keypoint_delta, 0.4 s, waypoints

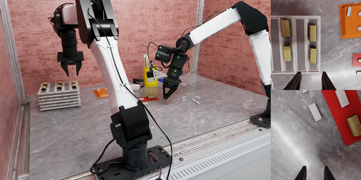R 140 311 833, -27 96 3, 16 1 99, 31. L -275 204 826, -11 94 32, 95 1 30, 37. Camera 360, 0 32 95, 100 0 0

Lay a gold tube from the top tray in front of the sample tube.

R577491475460487563516486547 L500520514506499500497499500
